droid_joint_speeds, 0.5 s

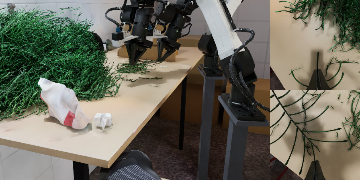R joints 24 61 34 -36 1 2, 224 -133 129, 41 17 -90, 37 -93 0, 2. L joints -44 121 101 -71 -18 -91, 328 -10 140, 20 23 -95, 74 -67 -1, 3. Camera 247 984 337, 7 -95 -29, -100 -7 0

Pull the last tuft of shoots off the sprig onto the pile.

[-0.25, -0.27, -0.01, -0.27, -0.09, -0.21, 1.00, 0.00, 0.00, 0.00, 0.00, 0.00, 0.00, 1.00]
